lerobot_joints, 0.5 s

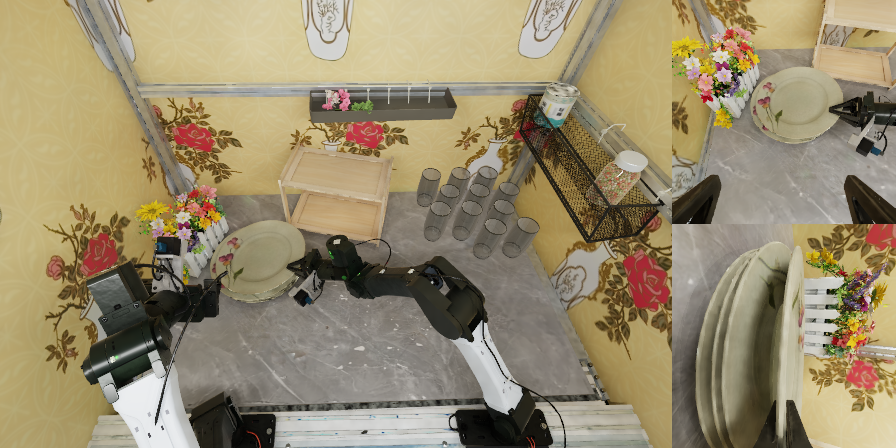R joints 45 134 86 28 -27 -96, 389 186 78, 27 91 -32, 16 28 95, 4. L joints 29 46 73 -70 25 20, 203 336 320, 79 -3 -61, -4 -100 1, 90. Camera -125 61 887, 64 0 -77, -2 -100 -1
{"right_j1.pos": 45.5, "right_j2.pos": 134.5, "right_j3.pos": 86.2, "right_j4.pos": 27.6, "right_j5.pos": -26.8, "right_j6.pos": -96.0, "right_grip.pos": 5, "left_j1.pos": 29.1, "left_j2.pos": 45.9, "left_j3.pos": 73.3, "left_j4.pos": -69.9, "left_j5.pos": 25.1, "left_j6.pos": 19.8, "left_grip.pos": 99}

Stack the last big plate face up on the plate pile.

{"right_j1.pos": 45.6, "right_j2.pos": 134.4, "right_j3.pos": 85.4, "right_j4.pos": 27.6, "right_j5.pos": -27.6, "right_j6.pos": -95.7, "right_grip.pos": 0, "left_j1.pos": 29.1, "left_j2.pos": 45.9, "left_j3.pos": 73.3, "left_j4.pos": -69.9, "left_j5.pos": 25.1, "left_j6.pos": 19.8, "left_grip.pos": 100}
